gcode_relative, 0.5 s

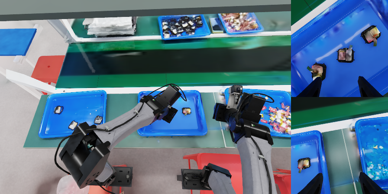R 277 -286 141, 62 -10 -78, -16 -99 -1, 62. L 287 -38 88, 36 -22 -91, -55 -83 -1, 62. Camera 6 18 772, 46 5 -89, 3 -100 -4

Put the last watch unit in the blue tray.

T1 G91 G1 X0.0 Y0.0 Z0.0 A0.0 B0.0 C0.0 S63.5
T2 G91 G1 X0.2 Y0.3 Z-1.7 A0.2 B0.4 C0.1 S62.8
